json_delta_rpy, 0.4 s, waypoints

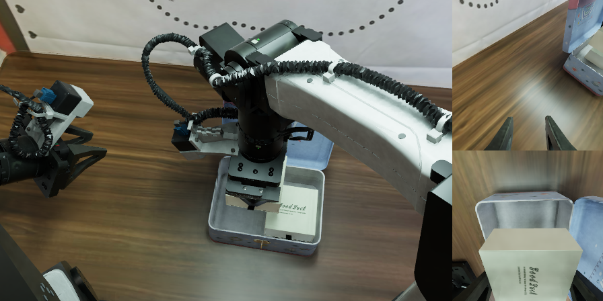R 213 -16 125, -1 -2 -100, 100 -7 -1, 78. L 229 227 137, 58 -57 -58, -70 -72 0, 33. Camera -76 -3 708, 49 5 -87, 11 -99 0

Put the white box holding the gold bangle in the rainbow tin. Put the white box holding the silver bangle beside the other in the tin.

{"right": {"position": {"x": 0.3, "y": 7.4, "z": -10.7}, "rotation": {"roll": 0.4, "pitch": 0.3, "yaw": 0.1}, "grip": 0.81}, "left": {"grip": 0.32}}
